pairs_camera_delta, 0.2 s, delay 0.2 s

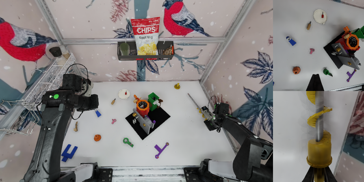R 513 225 775, 34 35 87, 88 -45 -17, 18. L -212 68 598, 21 17 96, 97 -17 -18, 0. Camera 798, -1 -65 -76

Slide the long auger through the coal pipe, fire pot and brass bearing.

R: position x=+1 y=-30 z=+5 rotation rx=+5.9 ry=-2.0 rz=-2.4 grip=-18 | L: position x=+16 y=-2 z=+12 rotation rx=+0.3 ry=+3.8 rz=+3.8
